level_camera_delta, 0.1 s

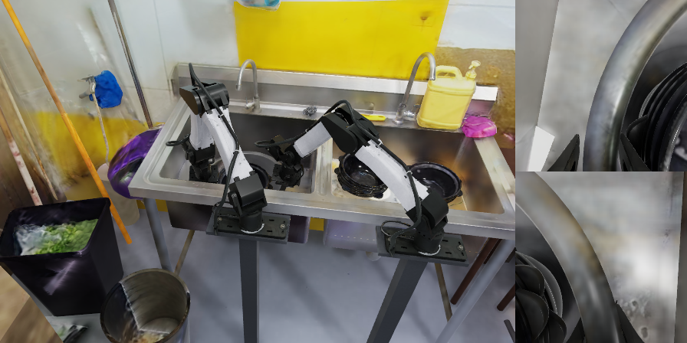R 97 991 1059, -7 91 40, 98 14 -13, 21. L -190 987 1059, 1 92 40, 100 -2 3, 35. Camera 1085, 0 66 75, 100 0 0

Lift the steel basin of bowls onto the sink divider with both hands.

R502499502502500499479 L501500500500501500465
